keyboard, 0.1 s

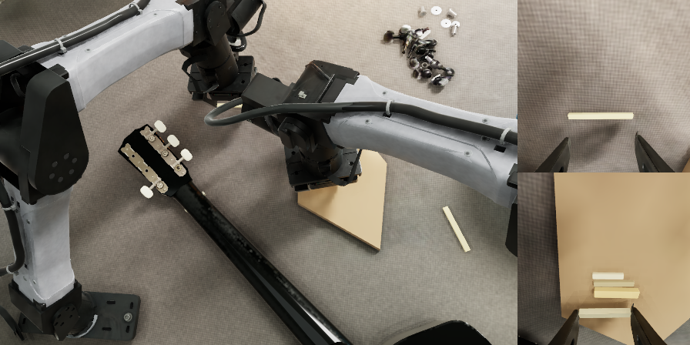R -6 669 216, 1 100 -5, 99 0 13, 44. L -158 671 372, -1 100 -1, 100 0 -10, 56. Camera 706, -15 93 33, 99 16 0

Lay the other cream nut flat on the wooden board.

R> x7
